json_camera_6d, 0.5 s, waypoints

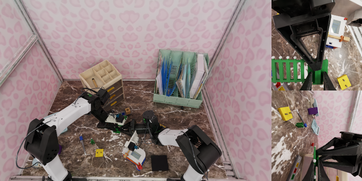R -79 212 815, -97 11 23, -24 -70 -67, 9. L -112 204 816, 54 70 47, -33 69 -64, 22. Camera 912, -1 -63 -77
{"right": {"position": [-0.079, 0.212, 0.815], "rotation": [-0.094, 0.704, -0.704, -0.239, -0.703, -0.670], "gripper": 0.009}, "left": {"position": [-0.112, 0.204, 0.816], "rotation": [0.775, -0.184, -0.605, -0.334, 0.692, -0.640], "gripper": 0.022}}

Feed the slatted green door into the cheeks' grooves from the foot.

{"right": {"position": [-0.079, 0.211, 0.814], "rotation": [-0.092, 0.701, -0.708, -0.235, -0.706, -0.668], "gripper": 0.000}, "left": {"position": [-0.127, 0.184, 0.802], "rotation": [0.775, -0.183, -0.605, -0.335, 0.693, -0.639], "gripper": 0.022}}
